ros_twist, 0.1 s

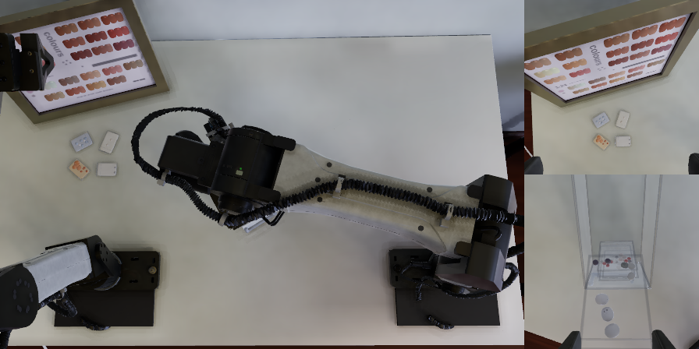R 108 32 168, 4 2 -100, 48 -88 0, 46. L 278 350 296, 44 -3 -90, -3 -100 1, 93. Camera 2 0 851, 20 2 -98, -1 -100 -3

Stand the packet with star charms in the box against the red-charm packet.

right_twist: {linear: {x: 0.008, y: -0.001, z: -0.006}, angular: {x: -0.01, y: 0.02, z: 0.00}}
right_gripper: {position: 0.039}
left_twist: {linear: {x: 0.000, y: 0.000, z: 0.000}, angular: {x: 0.00, y: 0.00, z: 0.00}}
left_gripper: {position: 0.094}
